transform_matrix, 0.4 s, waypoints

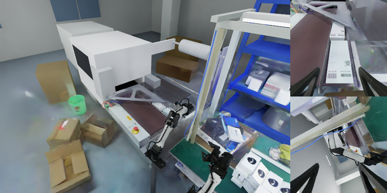R 210 -75 293, 45 88 -16, -43 6 -90, 94. L 490 436 139, 5 84 -54, 100 -7 -1, 93. Camera -572 -286 1244, 53 61 -59, 75 -66 0
right matrix: 0.779 -0.433 0.454 0.210 -0.479 0.056 0.876 -0.075 -0.405 -0.900 -0.164 0.293; gripper: 0.094
left matrix: 0.041 0.998 0.053 0.490 0.538 -0.066 0.841 0.436 0.842 -0.006 -0.539 0.139; gripper: 0.093

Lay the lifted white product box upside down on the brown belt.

right matrix: 0.778 -0.434 0.454 0.210 -0.480 0.056 0.876 -0.075 -0.406 -0.899 -0.165 0.292
left matrix: 0.043 0.997 0.058 0.489 0.545 -0.072 0.835 0.435 0.837 -0.004 -0.547 0.140
